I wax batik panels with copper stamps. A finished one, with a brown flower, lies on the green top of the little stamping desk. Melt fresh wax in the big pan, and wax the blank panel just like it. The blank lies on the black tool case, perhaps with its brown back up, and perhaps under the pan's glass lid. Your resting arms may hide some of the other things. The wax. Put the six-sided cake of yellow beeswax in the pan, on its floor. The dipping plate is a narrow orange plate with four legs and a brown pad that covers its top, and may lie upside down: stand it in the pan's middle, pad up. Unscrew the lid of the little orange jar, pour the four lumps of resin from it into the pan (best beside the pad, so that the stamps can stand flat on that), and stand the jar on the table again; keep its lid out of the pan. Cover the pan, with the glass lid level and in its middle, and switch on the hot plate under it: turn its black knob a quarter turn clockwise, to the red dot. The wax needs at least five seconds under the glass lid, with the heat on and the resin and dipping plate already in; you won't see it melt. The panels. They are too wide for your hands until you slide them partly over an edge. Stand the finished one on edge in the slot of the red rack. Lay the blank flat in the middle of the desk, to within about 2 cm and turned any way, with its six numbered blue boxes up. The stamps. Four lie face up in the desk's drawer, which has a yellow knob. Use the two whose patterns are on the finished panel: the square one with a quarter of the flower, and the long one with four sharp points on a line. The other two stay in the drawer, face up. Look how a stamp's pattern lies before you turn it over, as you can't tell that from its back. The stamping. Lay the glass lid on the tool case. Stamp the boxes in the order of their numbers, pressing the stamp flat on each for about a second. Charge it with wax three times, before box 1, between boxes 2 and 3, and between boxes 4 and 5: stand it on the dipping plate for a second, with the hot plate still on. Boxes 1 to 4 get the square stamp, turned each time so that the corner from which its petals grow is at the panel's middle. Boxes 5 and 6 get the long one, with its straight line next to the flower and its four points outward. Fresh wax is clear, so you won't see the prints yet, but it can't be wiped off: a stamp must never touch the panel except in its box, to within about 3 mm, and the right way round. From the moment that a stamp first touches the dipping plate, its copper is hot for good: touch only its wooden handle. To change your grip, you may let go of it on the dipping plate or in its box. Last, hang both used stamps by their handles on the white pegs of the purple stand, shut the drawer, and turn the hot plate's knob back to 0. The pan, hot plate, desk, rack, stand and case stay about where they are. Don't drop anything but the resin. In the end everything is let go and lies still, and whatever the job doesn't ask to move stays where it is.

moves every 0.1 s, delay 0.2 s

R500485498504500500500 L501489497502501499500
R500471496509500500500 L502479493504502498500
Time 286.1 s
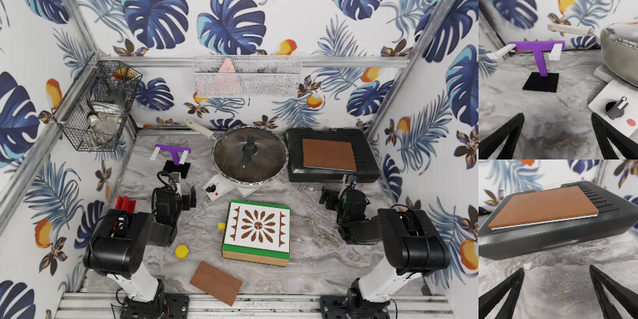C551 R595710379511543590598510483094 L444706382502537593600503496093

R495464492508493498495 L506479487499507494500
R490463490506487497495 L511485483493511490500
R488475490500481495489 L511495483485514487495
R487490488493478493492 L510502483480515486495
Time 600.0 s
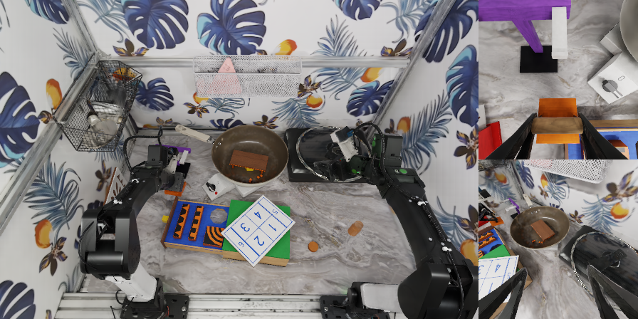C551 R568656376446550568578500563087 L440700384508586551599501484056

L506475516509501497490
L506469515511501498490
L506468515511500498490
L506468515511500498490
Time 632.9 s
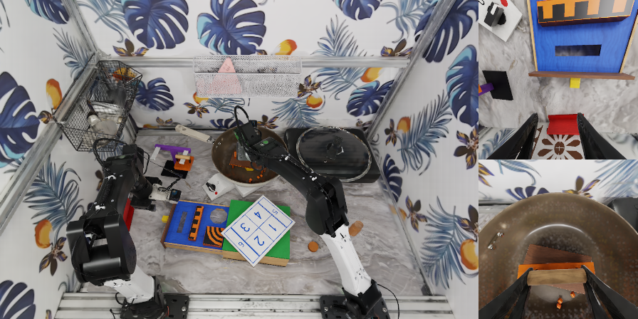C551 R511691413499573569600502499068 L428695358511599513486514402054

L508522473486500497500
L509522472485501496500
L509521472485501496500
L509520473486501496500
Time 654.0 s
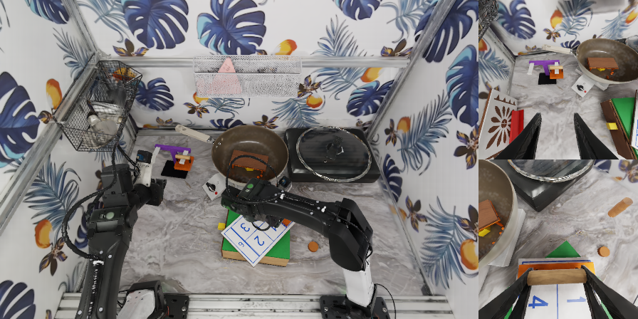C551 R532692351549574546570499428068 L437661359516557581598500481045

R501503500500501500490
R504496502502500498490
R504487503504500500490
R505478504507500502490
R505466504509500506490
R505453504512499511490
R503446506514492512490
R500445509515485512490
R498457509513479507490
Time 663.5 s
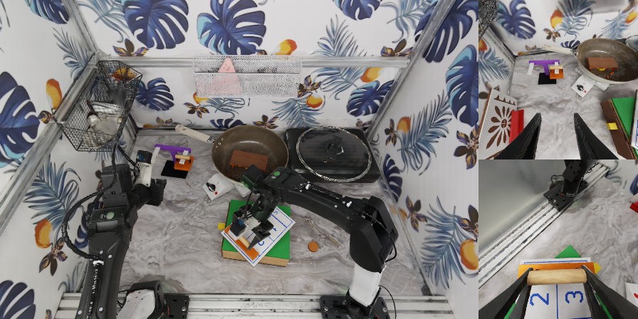C551 R501689321450575456431496572068 L437661359516557581598500481045

hold
hold
R499502500499500500490
R499504500
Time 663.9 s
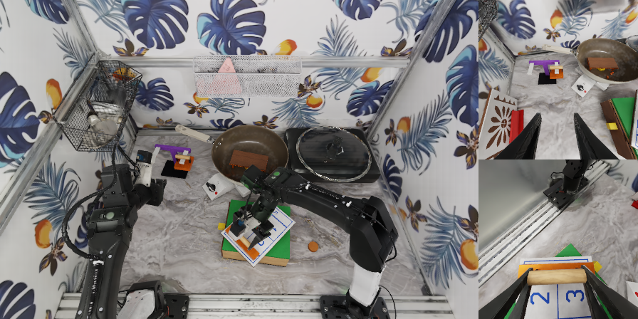C551 R501690321451576457431496573068 L437661359516557581598500481045

R499504500
R499503499
R498501499
R499500500
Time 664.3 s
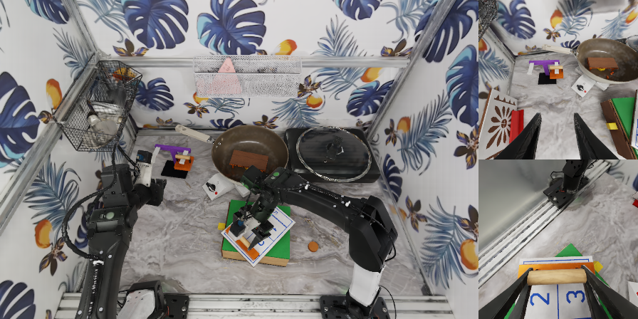C551 R501690321451576457431497573068 L437661359516557581598500481045

R499500500
hold
R498500499498499500490
hold
R498499499
R499496499
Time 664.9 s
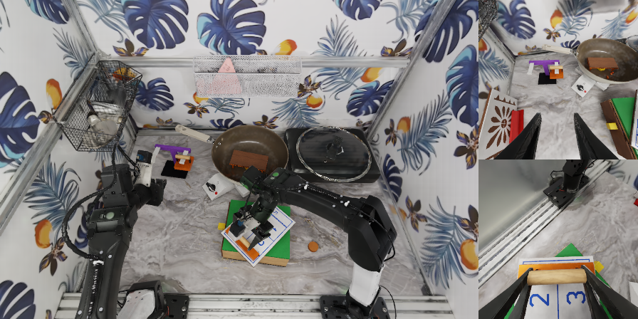C551 R501691321451576456431498573068 L437661359516557581598500481045

R499496499
R499496499
R499496499
R499498499
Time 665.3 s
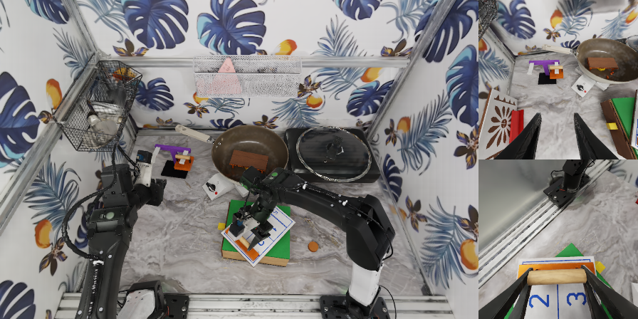C551 R501691321452575456431499573068 L437661359516557581598500481045

hold
hold
hold
hold
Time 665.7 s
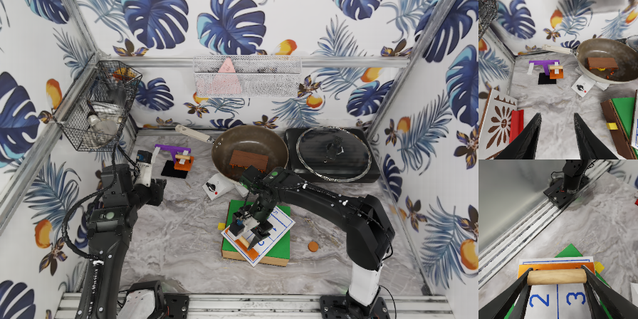C551 R501691321451575455431499573068 L437661359516557581598500481045

hold
R500502500
R500504500
R500504500
R500504500
R500504500
R500504500
R500504500
R501504500
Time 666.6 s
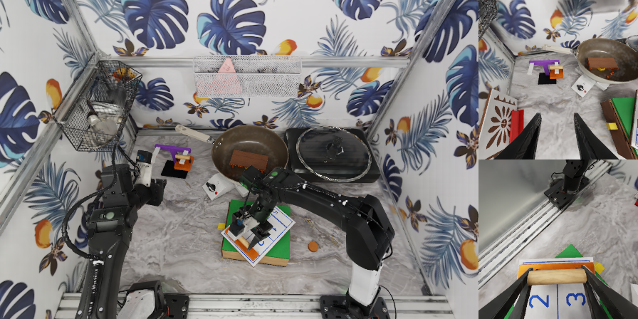C551 R500691321451575455431498572068 L437661359516557581598500481045

R501503500
hold
hold
hold
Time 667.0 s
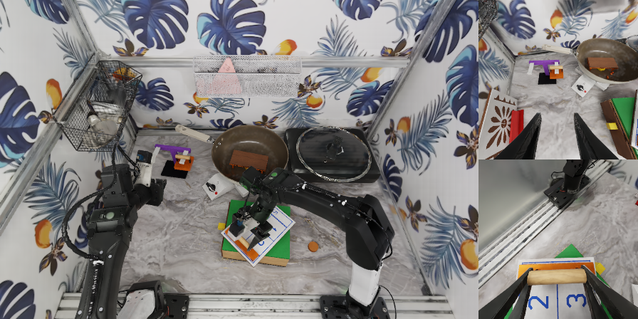C551 R500692321451575455431499572068 L437661359516557581598500481045

R502503501500500498490
R503505501500500497490
R504507501501500496490
R505509501501500495490
R505510501500501495490
R505510501500501495490
R505510501500501495490
R505510501500501495490
R505510501500501495490
R505510501500501495490
R505510501500500495490
R505510501500500495490
R501503499499500499490
R498496498498500502490
R497487498500500504490
R496478498501500507490
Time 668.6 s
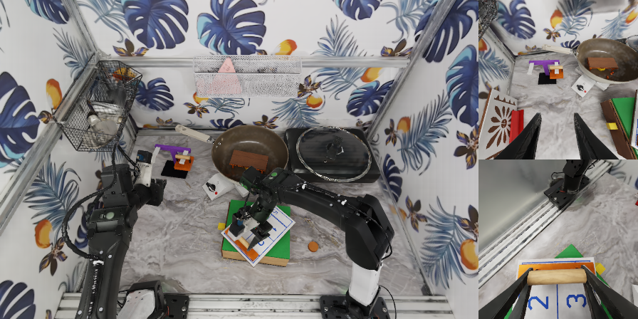C551 R500692321451574455431499572068 L437661359516557581598500481045

R496465498505501510490
R497452498508502514490
R494443501509509515490
R492438505510516516490
R491447508507522514490
R492458509505526512490
R492466512502527510490
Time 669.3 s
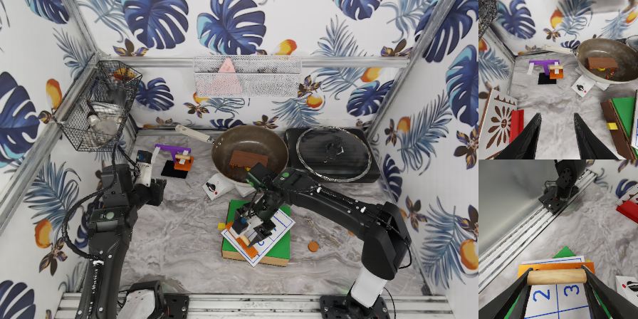C551 R501683321442573464438490578068 L437661359516557581598500481045

R492467515502528510490
R492465522503529510490
R493463525504529511490
R493462531504529511490
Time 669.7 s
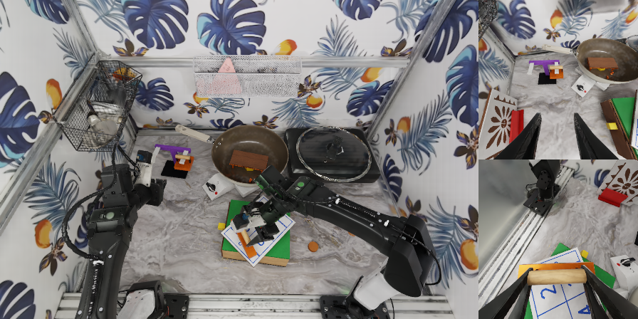C551 R502681322435573479460491591068 L437661359516557581598500481045

R494462535504529512490
R495463541504530512490
R497463545505530512490
R499461551506530512490
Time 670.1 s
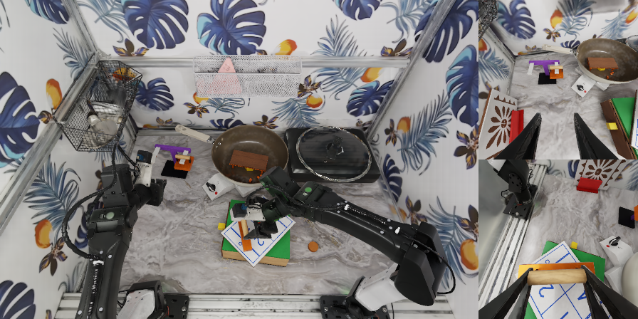C551 R502680329431573496486493599068 L437661359516557581598500481045

R500460554506530512490
R500460557506530511490
R499461559506529511490
R495461549507522511490
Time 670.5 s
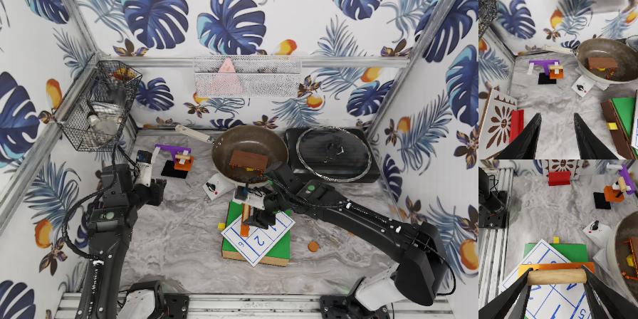C551 R504679340433573514515495599068 L437661359516557581598500481045

R495460550508521511490
R496459552508522511490
R495458549509520511490
R497459552509521511490
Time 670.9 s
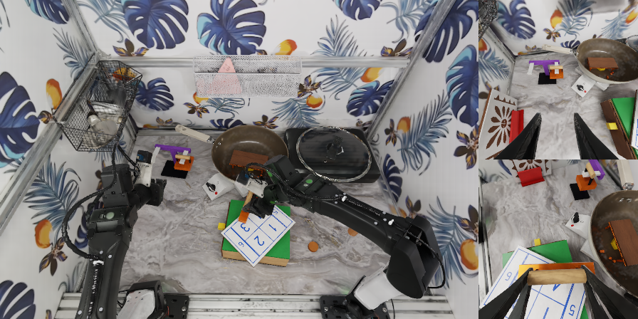C551 R506680352438574527537497593068 L437661359516557581598500481045

R498460554509522511490
R498460551510520511490
R499460554510521510490
R500461555509522510490
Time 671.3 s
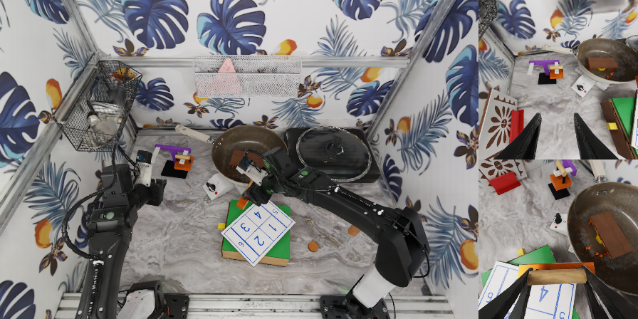C551 R507681364445574538554498584068 L437661359516557581598500481045

R499459551509520510490
R501462552509522509490
R503464553508523508490
R502465547508520508490
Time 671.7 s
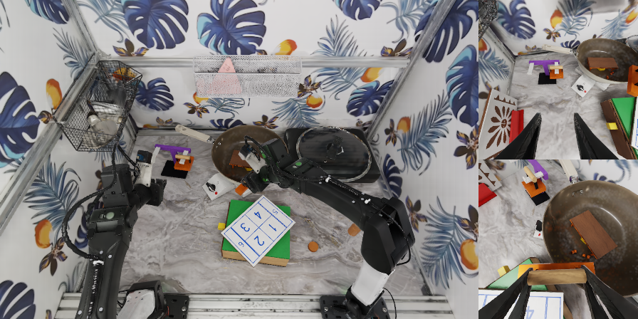C551 R509681376452574547569498572068 L437661359516557581598500481045

R505468549508523508490
R507470549507525507490
R504467542508521507490
R506469543508523507490
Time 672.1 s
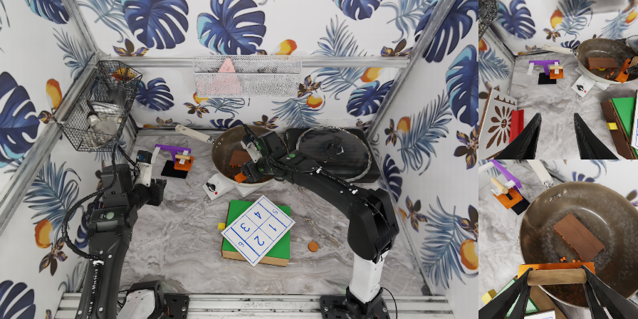C551 R510682388462574555582499558068 L437661359516557581598500481045

R508471543507526507490
R508473546508529507490
R509477545507532506490
R511482535506532506490
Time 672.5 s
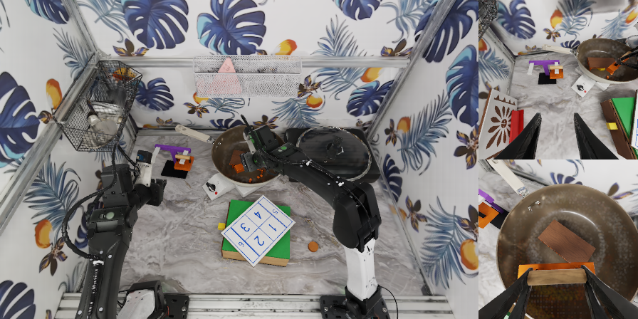C551 R510684399474575561592500540068 L437661359516557581598500481045

R510482529507533506490
R506484521507526505490
R502484517508520505490
R497479512508513504490
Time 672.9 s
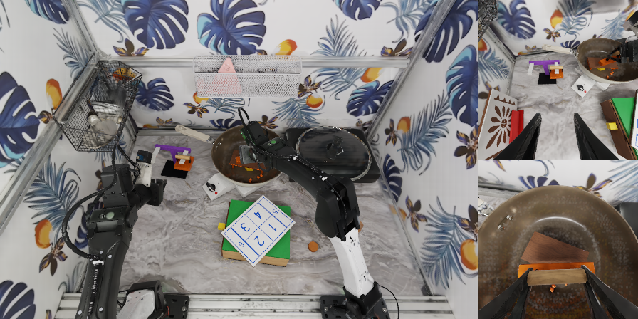C551 R513689409492576564599500513068 L437661359516557581598500481045

R495478509508508504490
R493475511509505504490
R494475511509504504490
R493476511509503504490
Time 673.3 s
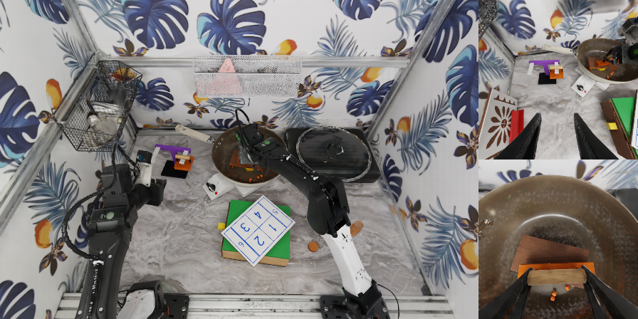C551 R514695410500577563600498501068 L437661359516557581598500481045

R492476511509502504490
R492476511509502504490
R492478511508502504490
R492480511508502503490
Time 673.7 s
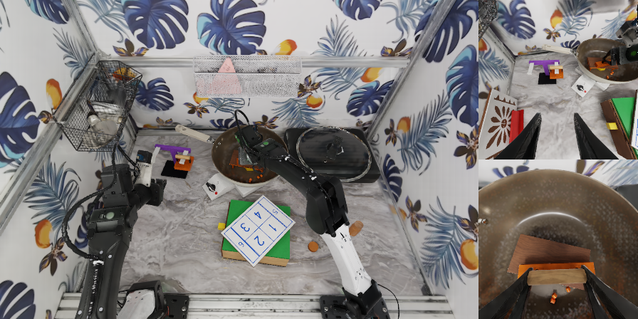C551 R514696410501578563600498501068 L437661359516557581598500481045

R493480510508502503490
R494480508507502503490
R494480508507502503490
R494480508507502503490
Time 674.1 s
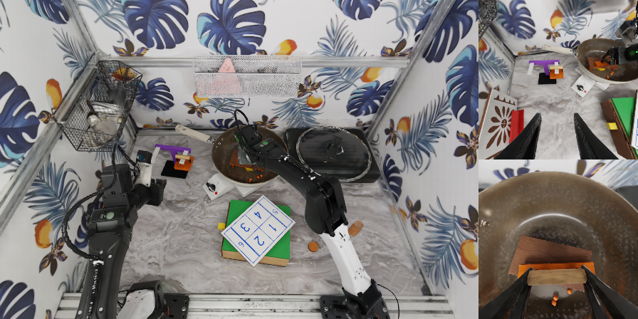C551 R513696411501577563600498500068 L437661359516557581598500481045

R494480508507502503490
R495480508507502503490
R495480507507501503490
R496480506506501503490
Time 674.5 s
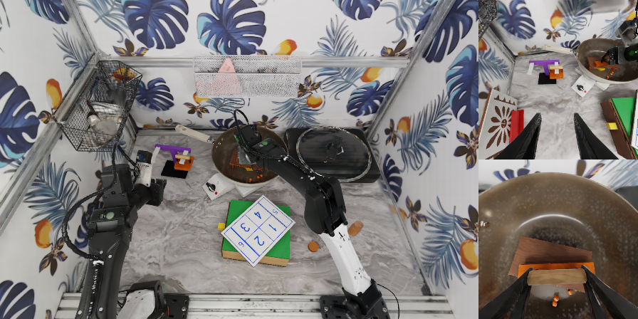C551 R513696411501577564600498500068 L437661359516557581598500481045

R497481506506501503490
R498483505505501503490
R499488503504500502490
R499491501
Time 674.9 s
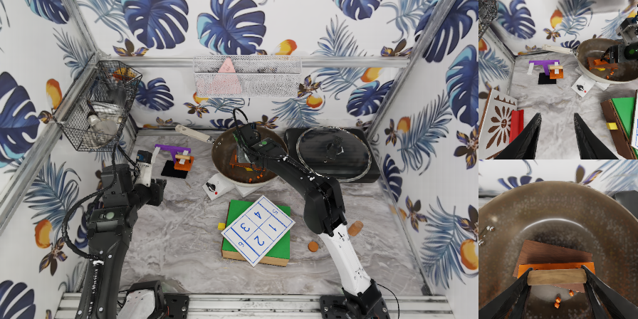C551 R512694412501575566600499499068 L437661359516557581598500481045

R500492500
R501493498
R501495498
R501495498
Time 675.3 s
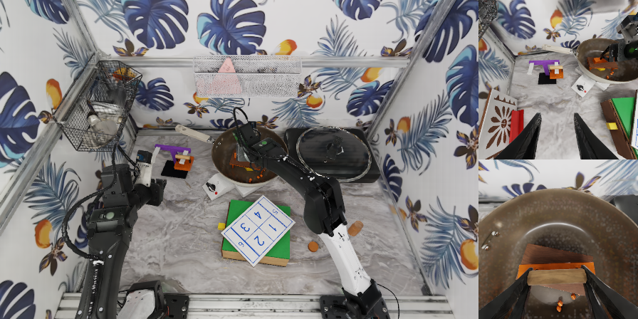C551 R511693414501573568600501498068 L437661359516557581598500481045

R501494498
R501496498
hold
hold
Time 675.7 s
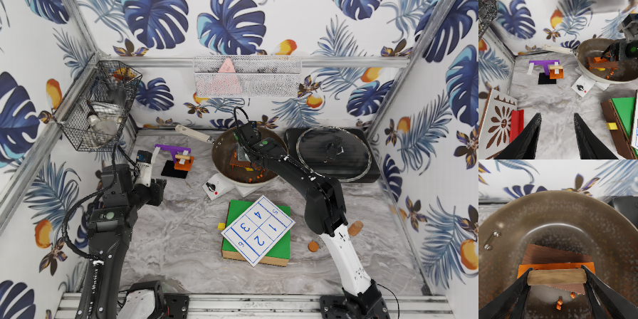C551 R512692413500573568600501498068 L437661359516557581598500481045

R500503500
R499503500
R500503500
R500503500
R500503500
R500503500
R499502500
R499502500
R500505500
R499507500498500499490
R499510500
R499511500
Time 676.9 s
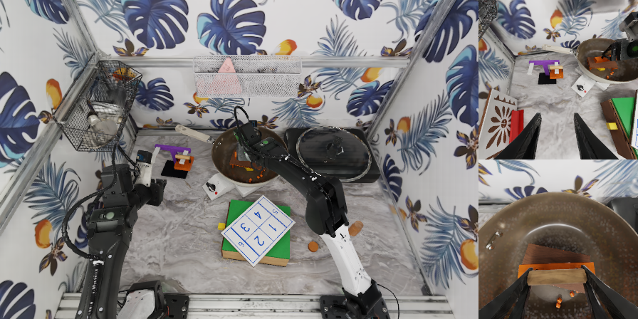C551 R512691413500573568600501499068 L437661359516557581598500481045

R499513500
R499516500497500498490
R499518500497500498490
R499520501496500498490
R499520501496500498490
R499520500496500498490
R500519500496500498490
R500517500497500498490
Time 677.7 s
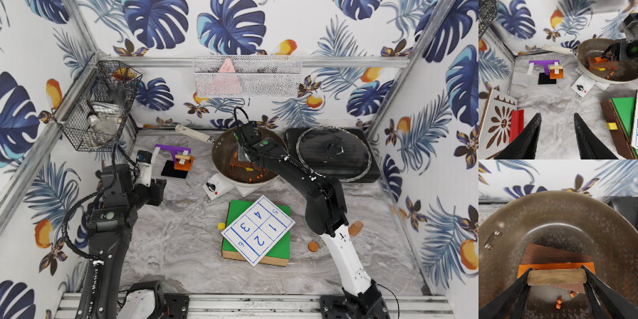C551 R512692413500573568600501499068 L437661359516557581598500481045

R500517500497500498490
R500517500497500498490
R500516500497500498490
R500512500
R500504500
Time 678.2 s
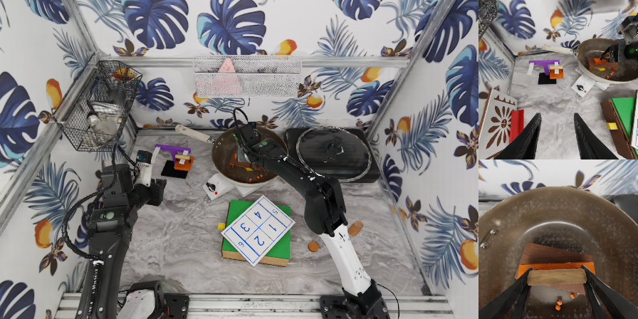C551 R512695413501574567600500499068 L437661359516557581598500481045

hold
hold
R500500500499500501526
R500500500499500501526
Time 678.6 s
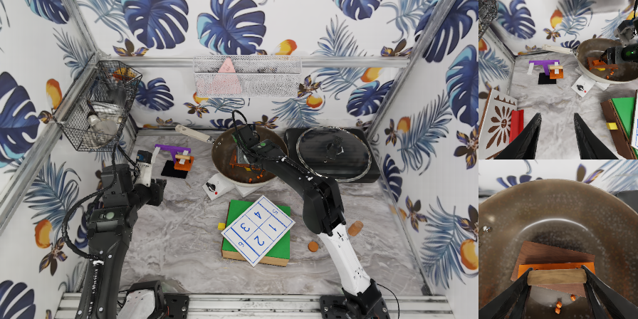C551 R512696413502575566600498499068 L437661359516557581598500481045

R500492500501500502523
R501486499502500502500
R502473498504500504500 L505499512504494500507
R503459498506500505500 L510497524508488500507
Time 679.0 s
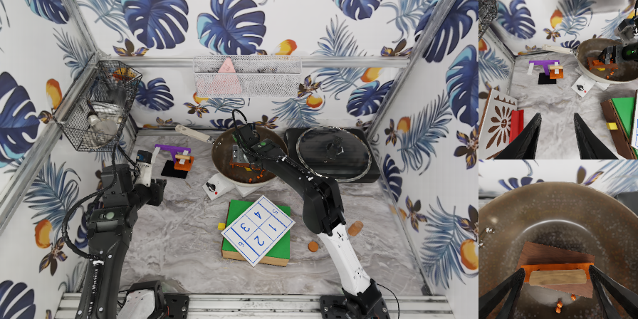C551 R511696413501574567600499499092 L437661359516557581598500481045

R504447497508498507500 L521502528508488499510
R506438496509497509500 L524505527507489498506
R507435496510496510500 L524506525507489498500
R504446497509496509500 L517502520507490498500
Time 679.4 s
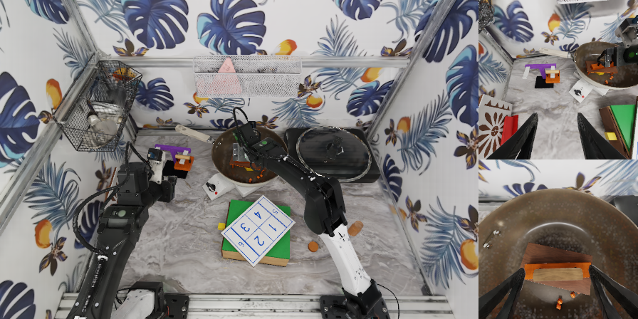C551 R511691413499573568600501500092 L445663364514554583599500483056

R510452497508496507500 L519503519507491498506
R515456495507495506500 L523503518506492498506
R519453492507494506500 L531506519506493498500
R516453494508495506500 L525506516505494498500
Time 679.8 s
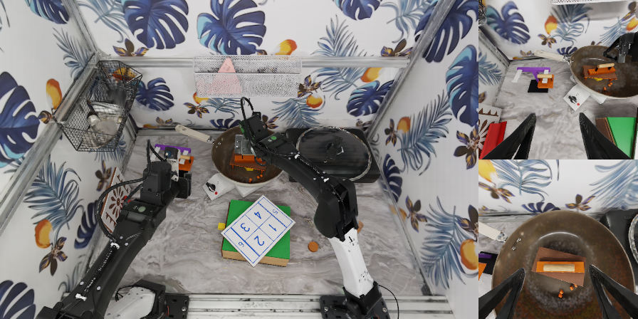C551 R512678411492568572600508503092 L454666369511551585599500487061

R515447494509495507500 L523505516506493498507
R515448493510494507500 L525505516506493498507
R518450491509494507500 L531507517506494498500
R516456492508495506500 L526505514505495498500
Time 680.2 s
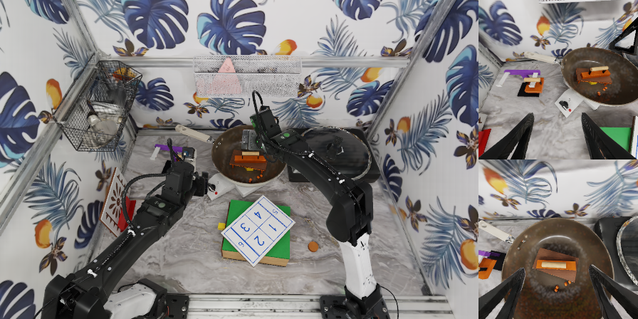C551 R517668409487565575599512507092 L465669373511549586599500488067

R516453493509494506500 L525502515506494497506
R516453491509493506500 L528499516507493497506
R519452490509492506500 L536500518507494497500
R517456491509493506500 L529496516507495497500
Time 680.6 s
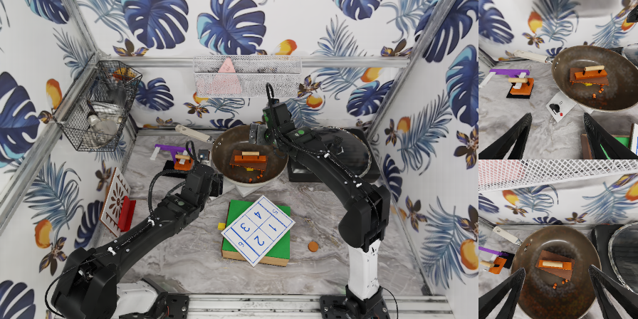C551 R522658407481561577598516512092 L476675375510549587599500489073

R517454490511492506500 L527494518508494497508
R518454489511491506500 L529494520508493497508
R520452488512490506500 L537497522508493497500
R516456490511492505500 L528497517507494497500
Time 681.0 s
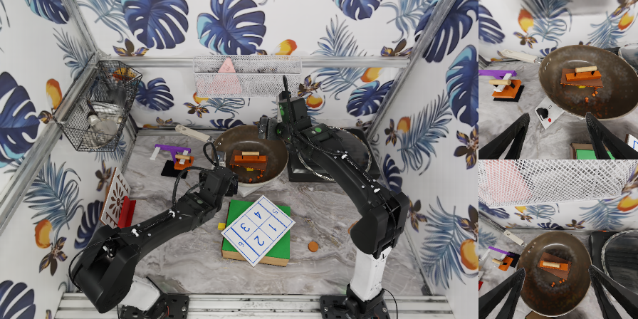C551 R528649406475556579597519517092 L487679379509547588599501490080

R518456488512490505500 L525498519508493497509
R519458486513487504500 L526498522509493497509
R524458484514485504500 L534500526510493497505
R519462486513488503500 L527499519508494497500
